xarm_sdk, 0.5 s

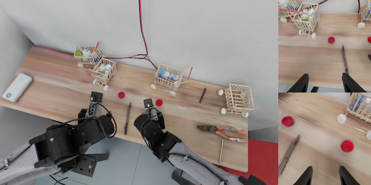R 280 30 65, 67 25 -70, 42 -90 8, 49. L 212 209 175, 67 7 -74, 5 -100 -4, 59. Camera 109 33 751, 35 9 -93, 25 -97 0
right.set_servo_cartesian([280.0, 29.8, 64.9, 173.5, -45.0, 29.8])
right.set_gripper_position(451)
left.set_servo_cartesian([212.2, 209.4, 175.0, -177.0, -42.4, 1.1])
left.set_gripper_position(548)

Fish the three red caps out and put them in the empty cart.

right.set_servo_cartesian([313.1, 3.8, 80.3, 178.4, -35.2, 36.2])
right.set_gripper_position(474)
left.set_servo_cartesian([200.6, 162.9, 130.4, -177.9, -53.0, 8.7])
left.set_gripper_position(441)
